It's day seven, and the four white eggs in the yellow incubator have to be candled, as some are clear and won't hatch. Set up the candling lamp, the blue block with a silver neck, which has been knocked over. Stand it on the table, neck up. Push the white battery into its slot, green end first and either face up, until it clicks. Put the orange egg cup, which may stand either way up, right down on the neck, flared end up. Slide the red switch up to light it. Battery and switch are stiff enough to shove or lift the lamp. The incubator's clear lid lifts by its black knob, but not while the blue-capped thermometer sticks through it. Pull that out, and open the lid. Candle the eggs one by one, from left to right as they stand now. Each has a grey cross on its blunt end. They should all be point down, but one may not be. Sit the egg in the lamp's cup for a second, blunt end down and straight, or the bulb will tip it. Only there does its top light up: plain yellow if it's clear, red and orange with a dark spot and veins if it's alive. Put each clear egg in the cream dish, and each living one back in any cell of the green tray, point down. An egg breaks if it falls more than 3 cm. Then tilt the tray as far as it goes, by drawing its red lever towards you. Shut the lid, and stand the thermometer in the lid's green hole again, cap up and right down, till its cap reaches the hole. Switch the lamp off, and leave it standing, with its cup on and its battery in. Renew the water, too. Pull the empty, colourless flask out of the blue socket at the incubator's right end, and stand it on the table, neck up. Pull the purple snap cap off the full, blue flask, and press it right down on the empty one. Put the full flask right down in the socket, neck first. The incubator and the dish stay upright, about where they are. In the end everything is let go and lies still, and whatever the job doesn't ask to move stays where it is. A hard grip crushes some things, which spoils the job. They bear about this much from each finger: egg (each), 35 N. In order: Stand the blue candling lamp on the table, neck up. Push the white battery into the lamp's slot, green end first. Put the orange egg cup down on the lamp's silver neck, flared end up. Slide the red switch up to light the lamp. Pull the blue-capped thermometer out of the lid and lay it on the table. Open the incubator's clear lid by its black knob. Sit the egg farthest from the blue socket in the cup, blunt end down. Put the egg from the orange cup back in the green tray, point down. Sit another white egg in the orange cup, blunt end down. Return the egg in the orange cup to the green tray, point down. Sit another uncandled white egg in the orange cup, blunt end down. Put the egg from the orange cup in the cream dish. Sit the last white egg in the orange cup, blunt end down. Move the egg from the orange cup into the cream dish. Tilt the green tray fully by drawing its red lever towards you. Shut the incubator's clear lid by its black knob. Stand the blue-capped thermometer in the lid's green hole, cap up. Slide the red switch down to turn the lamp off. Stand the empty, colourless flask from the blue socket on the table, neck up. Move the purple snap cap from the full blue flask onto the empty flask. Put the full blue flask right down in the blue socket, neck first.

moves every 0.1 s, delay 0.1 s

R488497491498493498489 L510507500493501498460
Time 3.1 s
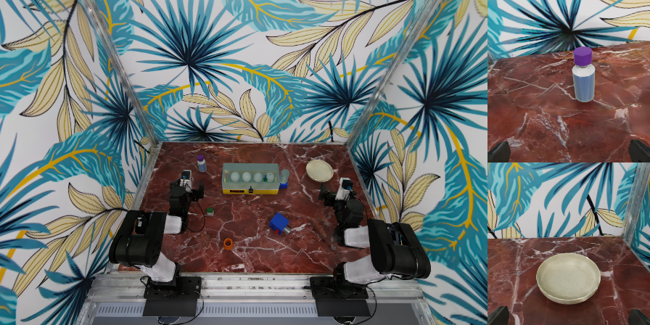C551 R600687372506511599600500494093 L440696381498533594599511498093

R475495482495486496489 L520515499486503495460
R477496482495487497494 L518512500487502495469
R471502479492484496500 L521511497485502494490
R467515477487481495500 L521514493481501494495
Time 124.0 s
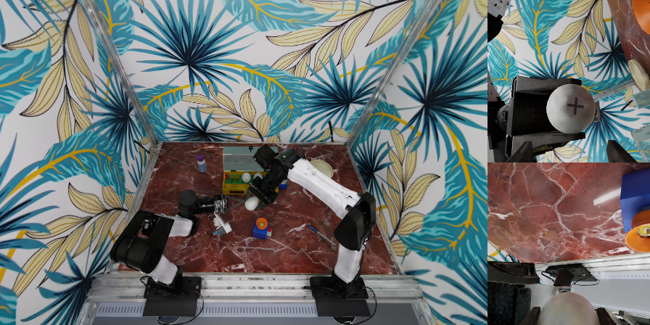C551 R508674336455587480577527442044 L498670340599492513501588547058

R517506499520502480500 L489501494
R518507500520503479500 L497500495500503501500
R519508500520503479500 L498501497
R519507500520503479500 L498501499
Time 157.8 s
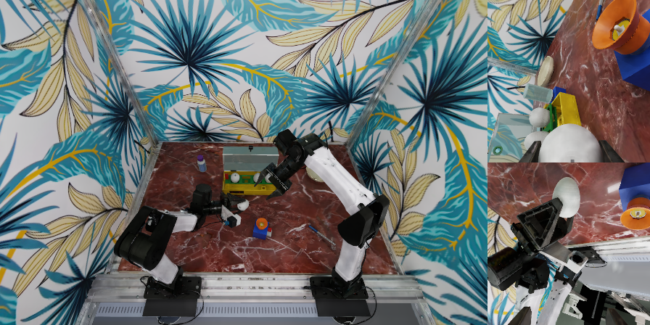C551 R517659343440577478569536437058 L504692347594524524488589456044

L521465474534514487500
R509500492494504501500 L522467474534513488500
R518500484487507503500 L522467474534513488500
R525509476481508503500 L522467475533512489500
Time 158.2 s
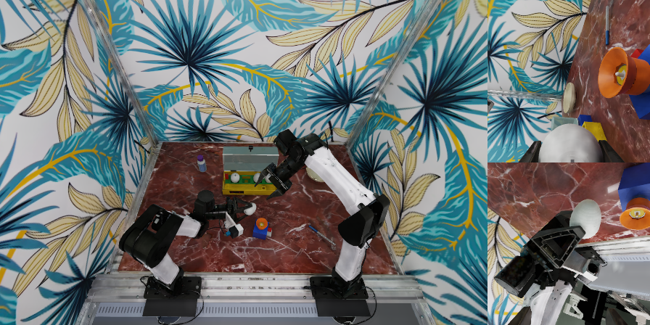C551 R519660342439576477567533433058 L511686339598511515493598481044

R526515471478508503500 L521468476531510489500
R517514474482505503500 L515473482526507491500
R509516477485503503500 L517474482526507491500
R504516481488501503500 L520474481527507492500
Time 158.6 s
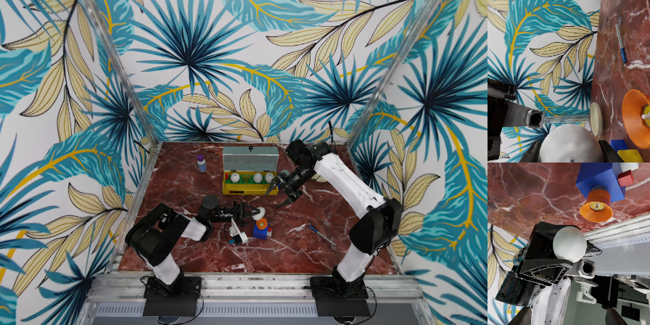C551 R527665335437571468561520423058 L517681332600502506498600502044

R502511485491500503500 L517476485522505493500
R497507489495500503500 L510479495517502493500
R492504490498499503500 L503482503512499494500
R487509487498499503500 L501483505510498494500
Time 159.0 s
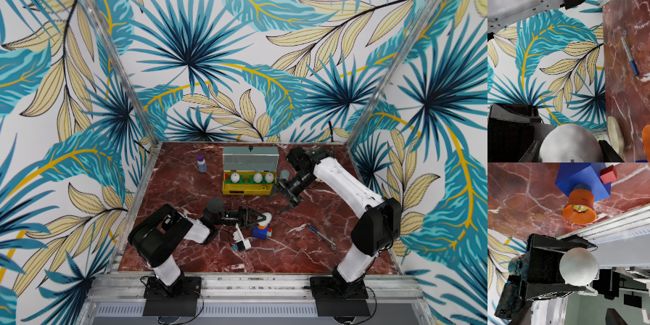C551 R527669333437569465560516422058 L522679326600499498501599514044

R485510486498500503500 L501484505509498495500
R484510486498500502500 L501485505508498495500
R485508490498500503500 L501487505506498496500
R487506492499500503500 L500491503504498497500
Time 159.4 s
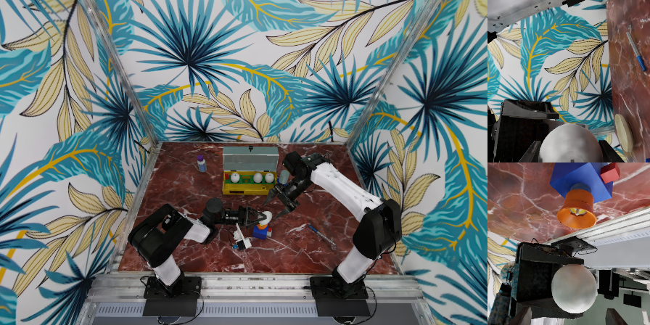C551 R524673330437569465561516422058 L522676327600496499504598520044

R489505492 L500495502502499498500
R490505491 L500497501
R491504491 L500499501
R491504490
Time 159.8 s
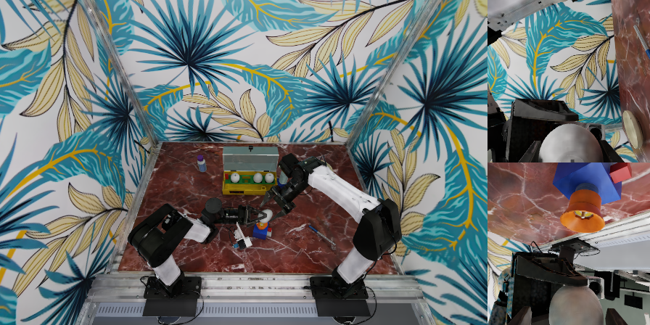C551 R521675329436569465560517422058 L522675328600494500506597522044

R492503490
R494501491
R497500493
R498499493
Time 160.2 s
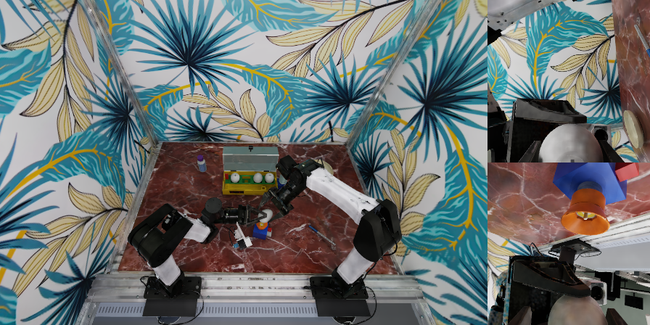C551 R520677329436568466560517422058 L522675328600494500506597522044

R499499492497499501500
R499499492497499501500
R499499493
R499499494
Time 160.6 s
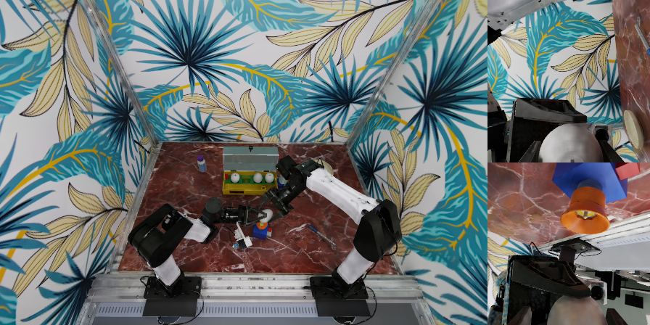C551 R519677328435568465560516422058 L522675328600494500506597522044

R500499496 L499502500
R500499498
hold
hold
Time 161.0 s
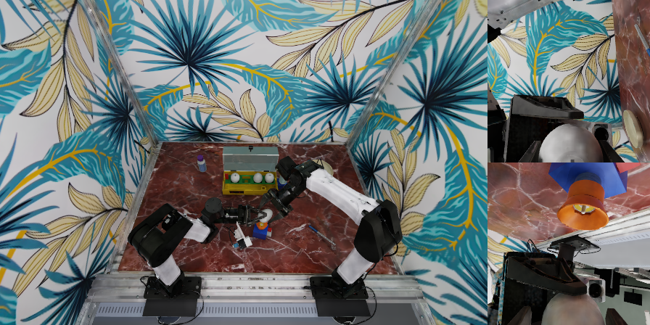C551 R519676327435567464560516422058 L522675328600494500506597522044

hold
hold
hold
hold
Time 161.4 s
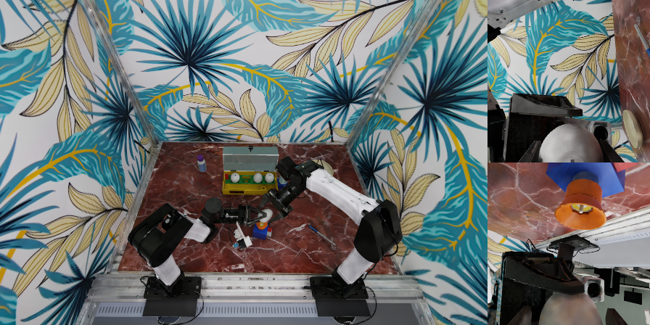C551 R519676327435567463560515422058 L522675328600494500506597522044

hold
R500500501501500500495
R500500501501500500495
R500500501501500500494
R500500501501500500494
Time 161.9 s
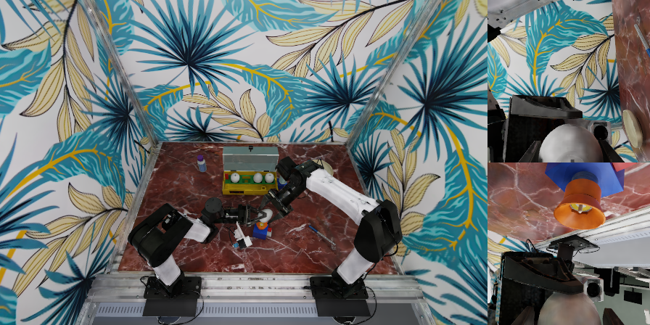C551 R519676327435567463560515422052 L522675328600494500506597522044

R500500501501500500494
R500500501501500500494
R500500501500500500494
R500501501500500500494
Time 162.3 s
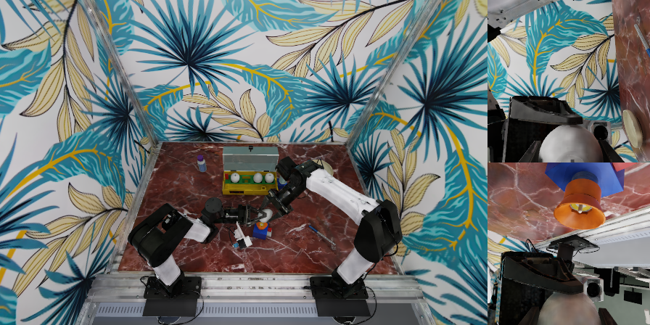C551 R519676327435567463560515422044 L522675328600494500506597522044

R500500501501500500494
R500500501501500500495
R500500501501500500495
R500500501500500500507
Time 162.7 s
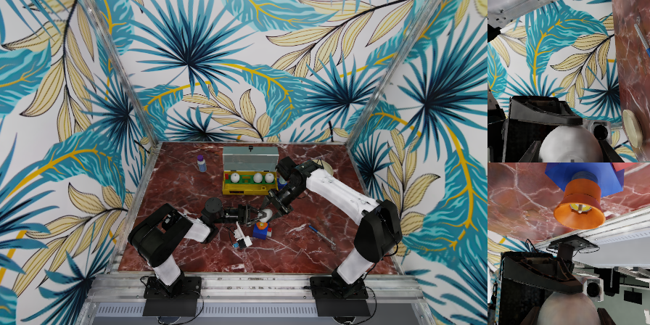C551 R519676327435567463560515422044 L522675328600494500506597522044

hold
hold
hold
L500501499500500501515
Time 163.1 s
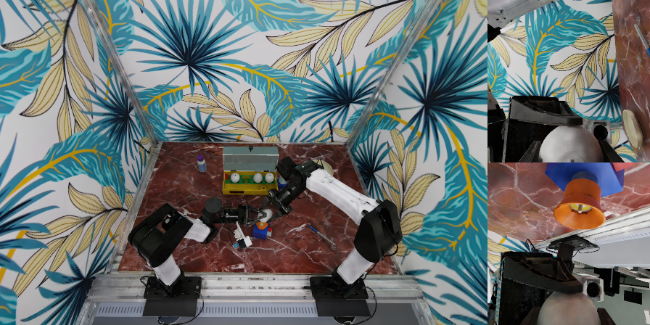C551 R519676327435567463560515422044 L522675328600494500506597522044

L500501499500500501515
L500501499500500500510
L501499500
hold
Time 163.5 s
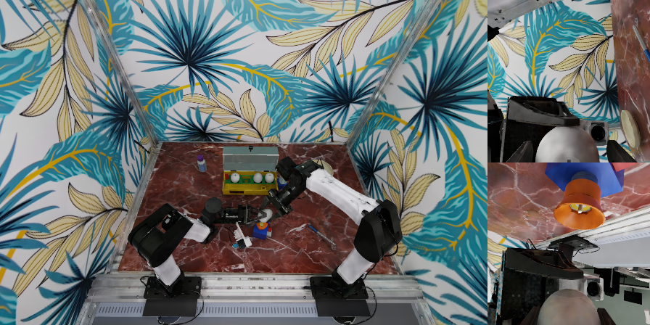C551 R519676327435567463560515422044 L522676328600495500505598521058

hold
L490499501
L479500501
R500502501506499494500 L469500502501499500500
R500504501511498488500 L466497500
R500504500515497484500 L463494501502499500500
R502504500517497482500 L460492504503498500500
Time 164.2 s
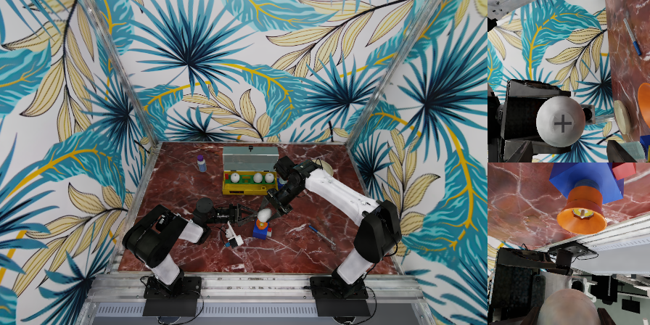C551 R518677327442574467564517425044 L511677331600496505503598521058

R505504502513499485500 L471493502
R507503503513499486500 L472495505501497501500
R507502503513499486500 L470498509500494503500
R506502502513499486500 L466497512500492503500
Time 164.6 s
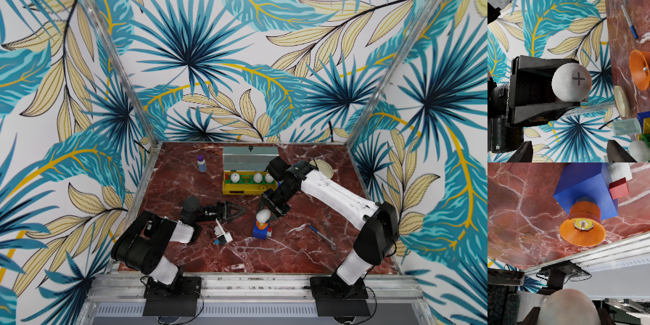C551 R519678327454585475569517429044 L500675334599496511501597523058

R505502502514499486500 L464497516501490504500
R506503504514499485500 L465500517499490504500
R506502504514499486500 L467502516499490504500
R506502505514499486500 L468501517499490504500
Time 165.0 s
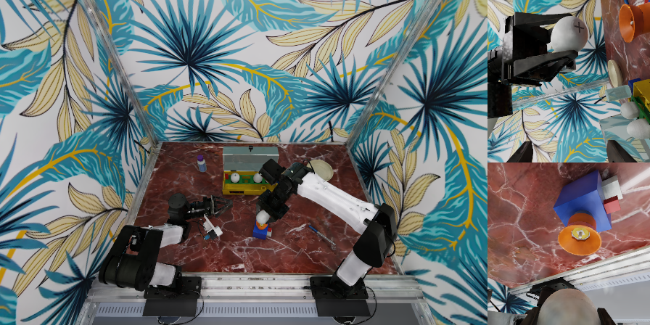C551 R518679327466593485574516434044 L488673341597498526495597525058

R506504505513500486500 L471500515499491504500
R507505505512500486500 L473498515500492503500
R506504506511500488500 L478496513501494503500
R506505506508501490500 L487497508501497502500
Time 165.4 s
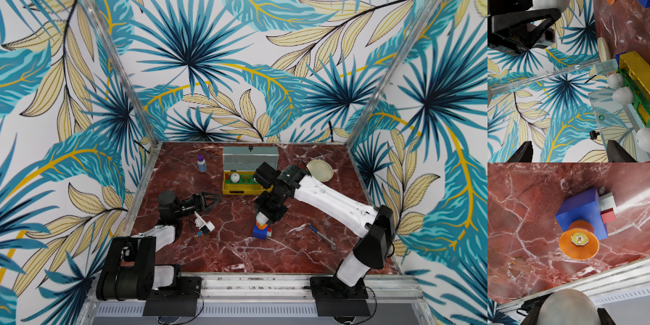C551 R519678327476597495577516438044 L478673346593502537489597523058

R505507507510500487500 L494496503
R505508506514499483500 L499496500
R504508506518498480500 L499495500
R506508507520498478500 L499494501
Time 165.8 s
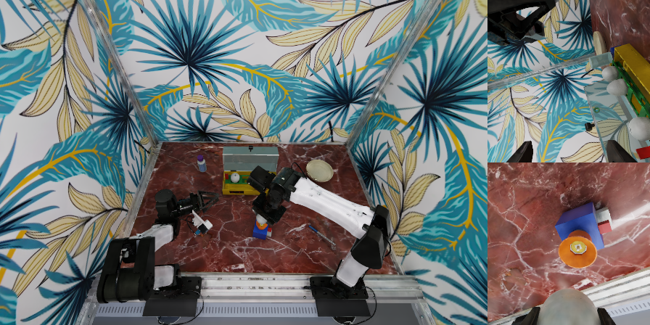C551 R518679326487599504581513442044 L477674347592503538488597523058

R508507510521499477500 L499494501
R510506512522499476500 L499494501
R511506512523499476500 L500496500
R511505512523499476500
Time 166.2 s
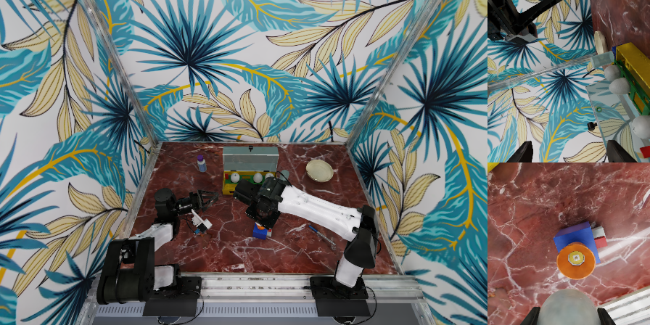C551 R518681326505598521585506448044 L477673347593502538488596524058

R511505512521499480500
R511506512517500484500
R511506512515500486500
R511508510513500487500
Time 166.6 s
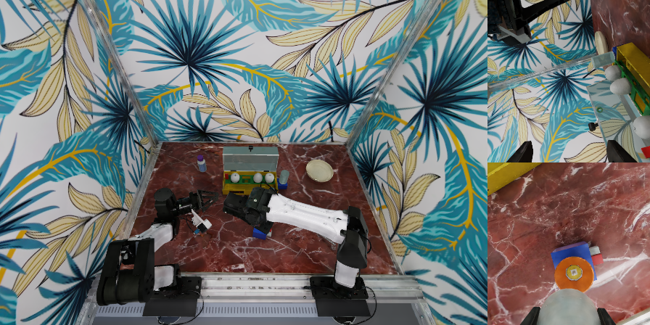C551 R518682328517592535587503450044 L477673347593502538488596524058

R511512508512500486500
R511512506510500487500
R510509506508500489500
R510506506507500491500
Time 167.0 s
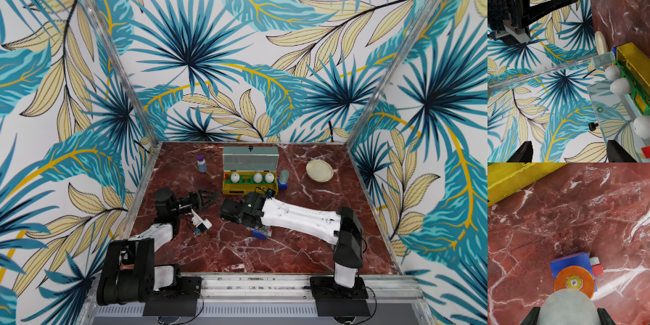C551 R518685328523589540587500451044 L477672347593502538488596525058

R510504505506500493500
R510504504505500493500
R509504503504499493500
R507503503504499494500
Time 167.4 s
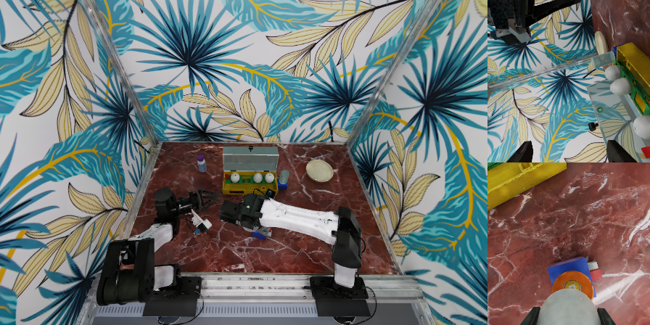C551 R519685329525587543587499450044 L477672347593502538488596525058

R505502502503500496500
R504501501501500497500
R503500501
R501500500
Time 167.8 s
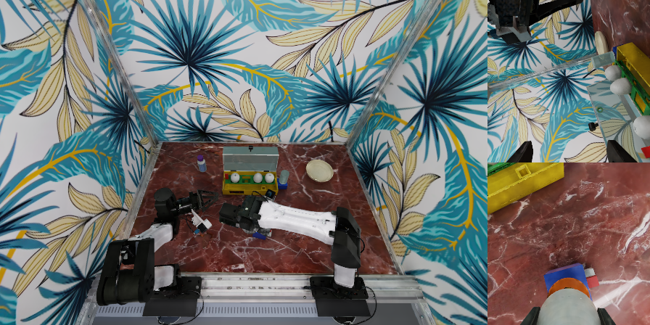C551 R521686329528585545587497451044 L477672347593502538488596525058

hold
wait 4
R499505500
R499510500
R500513501
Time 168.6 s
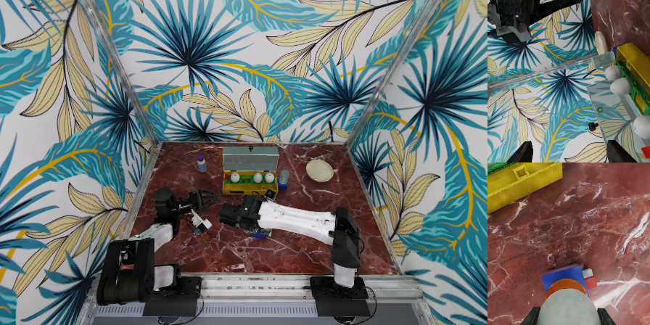C551 R521686329529585545587496451044 L477672347593502538488596525058

R500515502
R498513503
R496512502
R496512502
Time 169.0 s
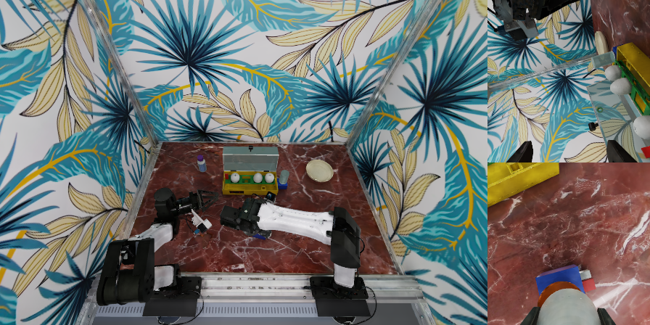C551 R522690329530585544587495451044 L477672347593502538488596525058

R496513502
R497511502
R496508502
R497505502
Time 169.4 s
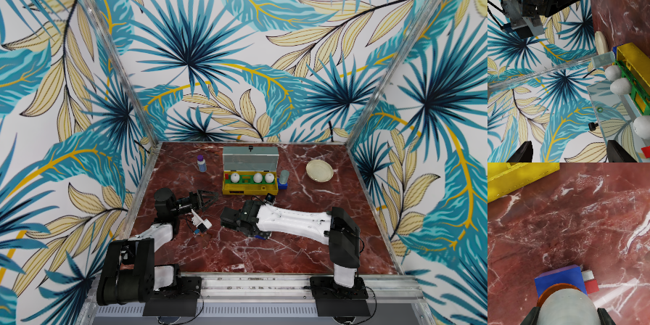C551 R522692329529585544587495451044 L477672347593502538488596525058

R497503502
R497503502
R498503502
R498503501
R499503501
